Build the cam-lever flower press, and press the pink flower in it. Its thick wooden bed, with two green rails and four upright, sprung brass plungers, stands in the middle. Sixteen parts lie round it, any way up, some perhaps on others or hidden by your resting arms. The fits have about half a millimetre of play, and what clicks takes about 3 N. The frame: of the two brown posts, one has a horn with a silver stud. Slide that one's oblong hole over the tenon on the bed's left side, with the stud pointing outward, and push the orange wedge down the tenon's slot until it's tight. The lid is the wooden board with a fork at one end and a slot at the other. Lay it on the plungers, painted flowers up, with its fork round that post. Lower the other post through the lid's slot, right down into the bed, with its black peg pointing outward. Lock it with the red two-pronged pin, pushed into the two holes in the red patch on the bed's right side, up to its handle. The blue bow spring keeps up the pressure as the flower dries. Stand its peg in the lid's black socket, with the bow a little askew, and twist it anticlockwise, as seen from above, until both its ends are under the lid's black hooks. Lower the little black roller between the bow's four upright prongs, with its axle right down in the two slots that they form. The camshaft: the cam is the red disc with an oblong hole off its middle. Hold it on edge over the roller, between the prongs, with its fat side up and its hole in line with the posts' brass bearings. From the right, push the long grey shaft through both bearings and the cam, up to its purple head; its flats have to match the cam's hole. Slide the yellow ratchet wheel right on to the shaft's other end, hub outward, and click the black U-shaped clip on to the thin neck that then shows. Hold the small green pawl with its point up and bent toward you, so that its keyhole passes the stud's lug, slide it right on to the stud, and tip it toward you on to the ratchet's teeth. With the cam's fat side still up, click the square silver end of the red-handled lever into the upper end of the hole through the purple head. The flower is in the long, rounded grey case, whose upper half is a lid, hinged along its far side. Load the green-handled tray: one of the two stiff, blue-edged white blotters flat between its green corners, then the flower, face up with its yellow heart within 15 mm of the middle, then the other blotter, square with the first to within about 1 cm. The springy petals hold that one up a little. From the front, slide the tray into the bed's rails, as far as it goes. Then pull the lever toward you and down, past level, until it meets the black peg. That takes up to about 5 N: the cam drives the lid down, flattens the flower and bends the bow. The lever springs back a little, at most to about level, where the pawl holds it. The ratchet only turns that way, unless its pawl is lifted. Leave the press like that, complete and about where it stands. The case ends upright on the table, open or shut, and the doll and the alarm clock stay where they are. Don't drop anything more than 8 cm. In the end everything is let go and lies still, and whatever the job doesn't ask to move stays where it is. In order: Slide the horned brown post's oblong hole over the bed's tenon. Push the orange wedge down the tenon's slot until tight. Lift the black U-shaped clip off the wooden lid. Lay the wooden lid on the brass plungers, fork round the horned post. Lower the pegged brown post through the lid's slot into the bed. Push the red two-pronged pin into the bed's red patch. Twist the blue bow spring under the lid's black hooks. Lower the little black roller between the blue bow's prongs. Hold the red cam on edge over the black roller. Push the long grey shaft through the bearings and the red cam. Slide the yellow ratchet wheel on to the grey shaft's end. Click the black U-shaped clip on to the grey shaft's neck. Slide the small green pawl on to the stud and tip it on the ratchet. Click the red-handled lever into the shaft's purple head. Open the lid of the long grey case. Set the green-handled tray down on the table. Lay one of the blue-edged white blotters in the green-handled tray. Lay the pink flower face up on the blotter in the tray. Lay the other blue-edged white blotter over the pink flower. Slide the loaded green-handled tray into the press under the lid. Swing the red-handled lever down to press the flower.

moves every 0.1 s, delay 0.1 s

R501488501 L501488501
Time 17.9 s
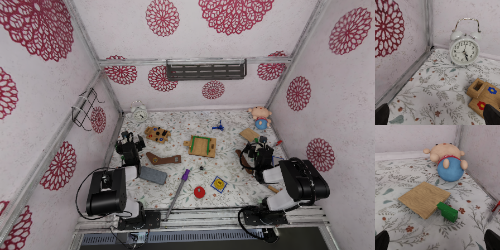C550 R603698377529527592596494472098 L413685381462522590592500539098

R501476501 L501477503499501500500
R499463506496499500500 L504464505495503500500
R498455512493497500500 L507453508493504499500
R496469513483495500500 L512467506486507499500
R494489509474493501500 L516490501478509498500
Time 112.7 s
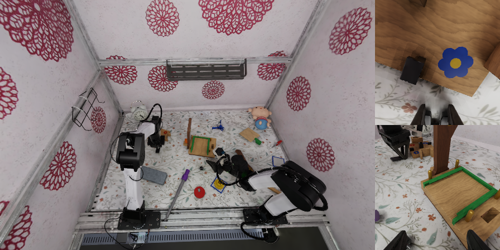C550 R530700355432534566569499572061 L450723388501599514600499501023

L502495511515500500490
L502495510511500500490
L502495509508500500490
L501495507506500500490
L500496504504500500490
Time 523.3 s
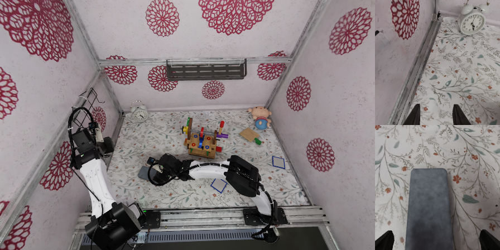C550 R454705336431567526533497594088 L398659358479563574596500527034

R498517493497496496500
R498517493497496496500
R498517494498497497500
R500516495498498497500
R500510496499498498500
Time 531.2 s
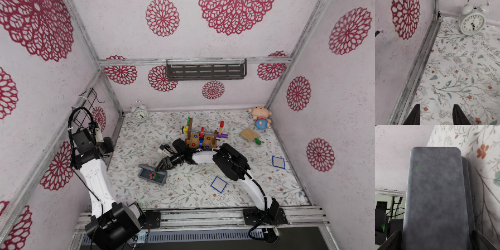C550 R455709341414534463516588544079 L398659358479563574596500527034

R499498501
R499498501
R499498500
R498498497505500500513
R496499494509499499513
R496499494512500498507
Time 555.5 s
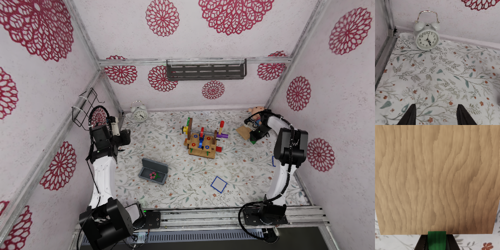C550 R602714396486597522586501550016 L421661376510548587597478501043

R480460521523509507490 L545497516509514487500
R479458521524509508490 L547495514509515487500
R480458519523509508490 L546496512508514488500
R479456518523509510490 L547497508508515487500
R478454517523509511490 L548497505507516487500
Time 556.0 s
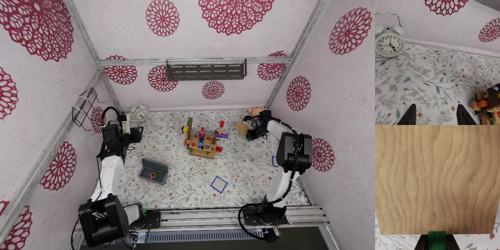C550 R595707398480589540591502542016 L438661381531537588592465483043

R480455515522508510490 L546497503506515488500
R478452513522507511490 L548496500506516488500
R478449513523507512490 L549496496506517488500
R479451511522507512490 L545497494505516488500
R478449509522506513490 L546497491504517488500
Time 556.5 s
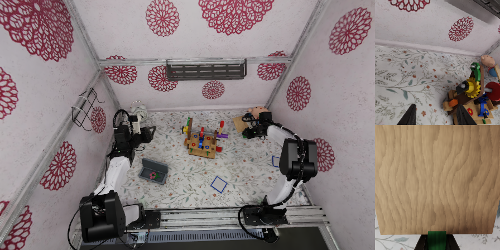C550 R587698398472579555593509534016 L455662381552527581581454464043

R477447507523506514490 L546497488504517488500
R478448506522505514490 L544498487503517489500
R477446504522504515490 L544498483502517490500
R477444502522504516490 L544497481502518490500
R478447500521503515490 L541498479502517490500
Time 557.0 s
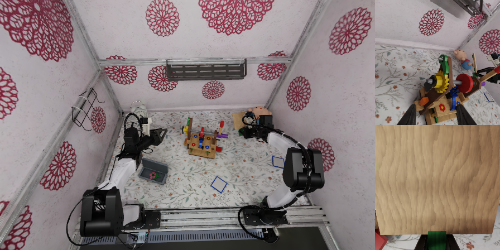C550 R578689396463565567593521531016 L472662376569517570566445448043

R478446496521502516490 L540499476501518490500
R477444494522501516490 L539500473500518490500
R479446492521501516490 L537499473501518491500
R478444489521500516490 L537499470500519491500
R478444487521499517490 L535500468500519492500
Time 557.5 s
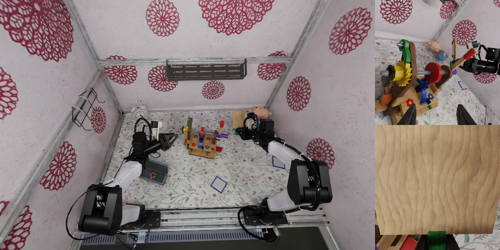C550 R570680390454549574588534532016 L486663367584509553547439436043

R480446486520499516490 L533500468500518492500
R479447482520498517490 L531501464499519493500
R479447479520497518490 L530501462499519493500
R481449477519496517490 L527501462499518494500
R481448474519495517490 L525502460498519494500
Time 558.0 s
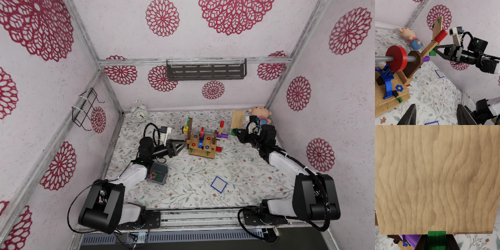C550 R563671381443531576579548539016 L499663354594502533526434429043

R481447470519494518490 L524502458498520494500
R482451470519494517490 L521502461498518495500
R481453467518493517490 L517502464498516496500
R481455464517491517490 L513501468499514497500
R483457465516492516490 L510502473499512497500
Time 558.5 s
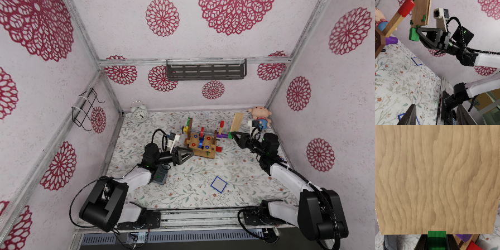C550 R556664370432513573564559549016 L507664341599497513507431428043

R481459463516490515490 L506502481499508498500
R479461462515488515490 L503502488499505499500
R481465465514489513490 L502501493
R479467465513486513490 L502502494
R476469463512484512490 L502502495
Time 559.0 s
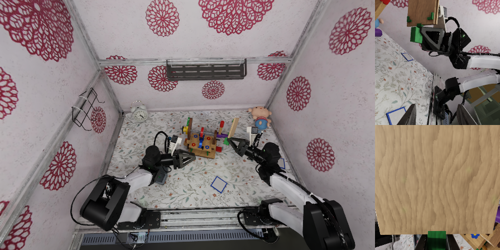C550 R547658358421498561545565561016 L508664338600495508502431428043

R480472468511487510490 L501503495
R476476470509485509490 L501503496
R472478471508483508490 L501503497
R478481477508487507490 L501502499
R475484480507486505490
